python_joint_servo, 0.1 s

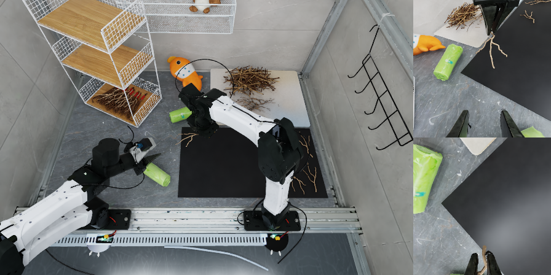R joints 43 106 89 -60 6 84, 308 -44 129, 24 7 -97, -64 -74 -22, 8. L joints -31 41 14 1 17 24, 213 119 141, 58 -70 -41, -81 -54 -23, 34. Camera -173 -47 891, 51 -2 -86, 0 -100 3
right.servo_j([0.742, 1.850, 1.554, -1.039, 0.110, 1.459])
right.gripper.move(0.008)
left.servo_j([-0.541, 0.715, 0.244, 0.011, 0.300, 0.412])
left.gripper.move(0.034)

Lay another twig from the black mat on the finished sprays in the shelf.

right.servo_j([0.742, 1.840, 1.550, -1.036, 0.109, 1.454])
right.gripper.move(0.000)
left.gripper.move(0.035)
